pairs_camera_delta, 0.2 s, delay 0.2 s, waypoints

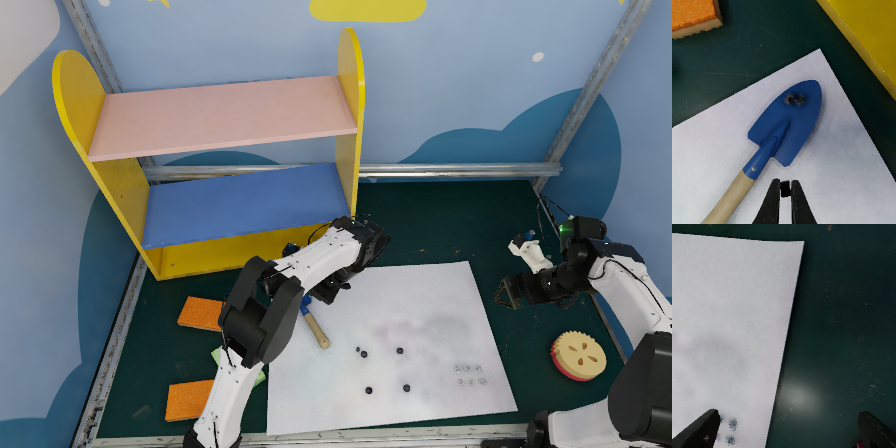R 394 155 863, -27 39 88, 94 -10 33, 92. L -54 153 918, -46 44 77, 41 -66 63, 8. Camera 875, 2 -64 -77

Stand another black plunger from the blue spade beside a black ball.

R: position x=+0 y=+0 z=+0 rotation rx=+0.0 ry=+0.3 rz=+0.3 grip=+1 | L: position x=+90 y=+41 z=-45 rotation rx=-16.1 ry=+26.9 rz=-13.0 grip=-3
